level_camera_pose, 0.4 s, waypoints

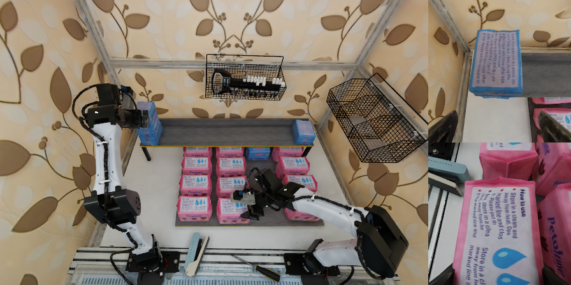R 109 785 302, -68 74 -1, 0 1 100, 69. L -313 531 566, 0 70 71, 100 0 -1, 92. Camera 882, 0 77 64, 100 0 0
R527696326432574499500501600069 L422633392500570571600500499092

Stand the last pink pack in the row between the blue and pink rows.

R527696326432574499500501600027 L421636394500571571600500499093
